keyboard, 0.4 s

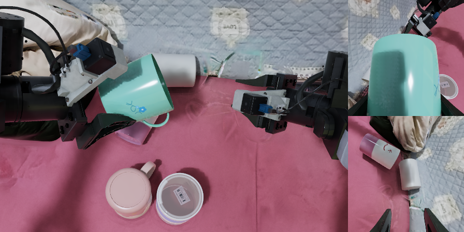R 124 580 286, -78 44 45, 15 -56 81, 45. L -80 462 222, 79 55 27, 31 2 -95, 80. Camera 744, 0 92 38, 100 0 0

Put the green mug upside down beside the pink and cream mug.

R> a25 f48 w69 k15 q4 l2 z47 L> a46 f18 s25 k31 q22 l6 x41
